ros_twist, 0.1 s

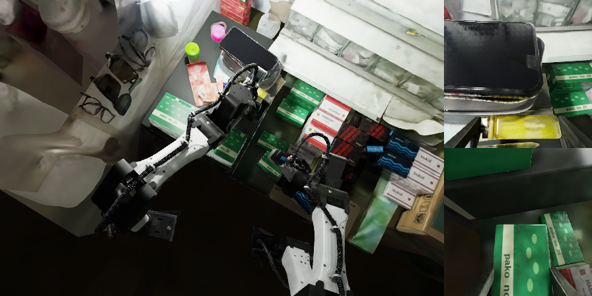R 242 -147 97, 33 62 -71, 88 -47 -1, 51. L 447 -40 169, 78 -37 -50, -42 -91 1, 81. Camera 105 -11 951, 19 4 -98, 20 -98 0

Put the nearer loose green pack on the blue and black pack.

right_twist: {linear: {x: -0.068, y: -0.132, z: 0.013}, angular: {x: 0.00, y: -0.02, z: -0.17}}
right_gripper: {position: 0.050}
left_twist: {linear: {x: 0.004, y: 0.004, z: -0.002}, angular: {x: 0.00, y: 0.00, z: 0.00}}
left_gripper: {position: 0.079}
